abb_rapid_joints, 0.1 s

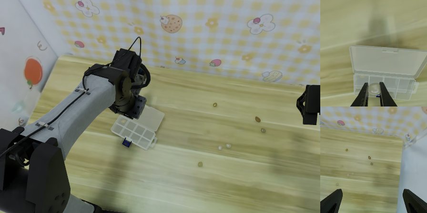R joints -12 77 98 -84 -6 -12, 275 -271 310, 48 0 -88, 2 -100 1, 92. L joints -12 98 69 -53 -1 5, 327 162 75, 14 -1 -99, -29 -96 -3, 19. Camera 61 10 723, 40 9 -91, 11 -99 -5
T_ROB_R: MoveAbsJ [-12.0,76.6,98.1,-83.7,-5.7,-12.1], vmax, fine, tool0;
T_ROB_R: g_MoveTo 92.2;
T_ROB_L: MoveAbsJ [-12.0,97.9,69.1,-53.1,-1.0,5.0], vmax, fine, tool0;
T_ROB_L: g_MoveTo 18.6;

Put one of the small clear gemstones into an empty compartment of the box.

T_ROB_L: MoveAbsJ [-7.8,93.7,68.2,-57.1,-0.1,12.6], vmax, fine, tool0;
T_ROB_L: g_MoveTo 6.3;
